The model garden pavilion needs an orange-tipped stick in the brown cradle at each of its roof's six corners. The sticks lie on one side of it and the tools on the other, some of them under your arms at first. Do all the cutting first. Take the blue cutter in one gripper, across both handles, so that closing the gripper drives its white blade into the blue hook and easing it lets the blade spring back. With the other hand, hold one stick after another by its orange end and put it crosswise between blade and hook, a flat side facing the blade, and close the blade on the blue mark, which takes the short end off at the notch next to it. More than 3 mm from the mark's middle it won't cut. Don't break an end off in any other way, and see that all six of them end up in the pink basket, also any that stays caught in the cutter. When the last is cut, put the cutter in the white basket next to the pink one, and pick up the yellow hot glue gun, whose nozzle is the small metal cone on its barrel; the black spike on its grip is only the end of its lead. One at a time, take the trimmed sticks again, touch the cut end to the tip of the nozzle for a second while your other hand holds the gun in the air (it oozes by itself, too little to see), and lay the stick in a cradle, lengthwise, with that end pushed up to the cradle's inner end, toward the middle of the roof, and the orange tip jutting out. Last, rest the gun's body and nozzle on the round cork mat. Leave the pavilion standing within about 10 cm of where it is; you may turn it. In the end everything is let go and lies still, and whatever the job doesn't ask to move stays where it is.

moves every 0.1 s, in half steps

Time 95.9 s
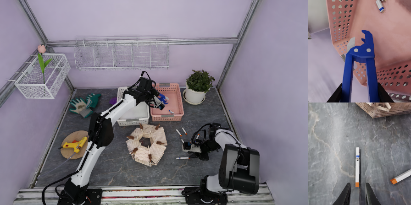C550 R545713330443582498497501600024 L504690422547565560440573468047

R499546490
R500544497
R500540500
R500530500
R500522500
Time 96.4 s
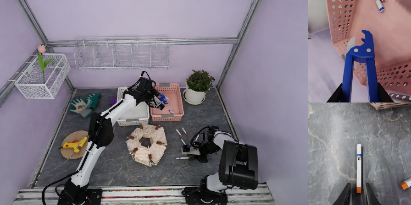C550 R545718330443582498497501600024 L504690422547565560440573468047

R500516497
R499514496
R499514493
R497512491
R497510491
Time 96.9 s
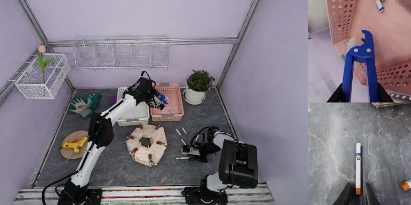C550 R545719330443582498497501600024 L504690422547565560440573468047

R499506496499500501476
R500504497497500500476
R501506499499500499492
R504504499500498497495
R504504499500498497495
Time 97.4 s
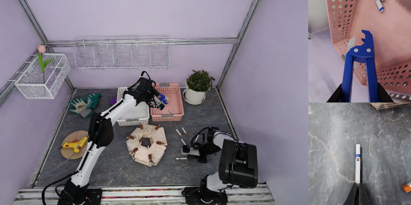C550 R544719329442581498497501600006 L504690422547565560440573468047

R504504499500498497495
R504484499
R504462499
R503442506497504497495
R503426514496508499495
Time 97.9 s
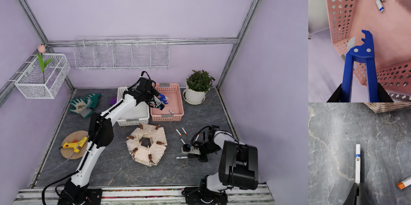C550 R545716331442581499497500600006 L504690422547565560440573468047

R501426535487522501495
R497434548476534504495
R492438561469544508495
R487442566466548511495
R486454542472538511495
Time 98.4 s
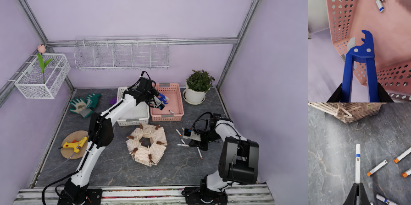C550 R546706343442582503516508598006 L504690422547565560440573468047

R483452545473540513495
R481450549472544514495
R481456544479534513495
R481452552479538513495
R480450556474542514495
